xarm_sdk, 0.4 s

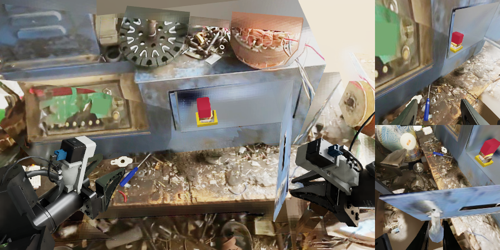R 174 -212 185, 49 66 -57, 80 -59 0, 18. L 334 98 169, 57 -75 -33, -79 -61 2, 57. Camera 3 -2 712, 56 -11 -82, -29 -95 -8
right.set_servo_cartesian([173.8, -212.2, 184.8, 179.7, -55.4, 53.9])
right.set_gripper_position(169)
left.set_servo_cartesian([334.2, 97.8, 168.7, 176.9, -70.9, -49.7])
left.set_gripper_position(527)

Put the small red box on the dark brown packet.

right.set_servo_cartesian([175.9, -214.9, 184.9, 179.5, -55.2, 53.4])
right.set_gripper_position(119)
left.set_servo_cartesian([333.5, 96.7, 172.4, 177.8, -71.2, -50.5])
left.set_gripper_position(525)
